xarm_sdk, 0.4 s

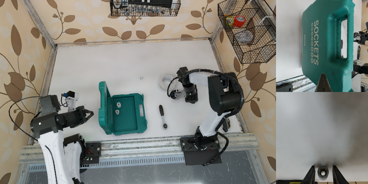R 253 -326 15, -7 -39 -92, 99 -16 -1, 28. L 123 223 200, 45 -58 -68, 3 -75 66, 0. Camera -175 31 917, 49 -3 -87, -6 -100 0
right.set_servo_cartesian([252.7, -325.9, 14.6, -179.6, 23.4, 81.1])
right.set_gripper_position(250)
left.set_servo_cartesian([123.4, 222.8, 199.8, 135.7, -18.5, 19.6])
left.set_gripper_position(0)

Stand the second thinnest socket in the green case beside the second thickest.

right.set_servo_cartesian([251.0, -329.6, 15.5, -179.5, 25.1, 80.5])
right.set_gripper_position(254)
left.set_servo_cartesian([123.3, 222.7, 199.7, 135.7, -18.3, 19.6])
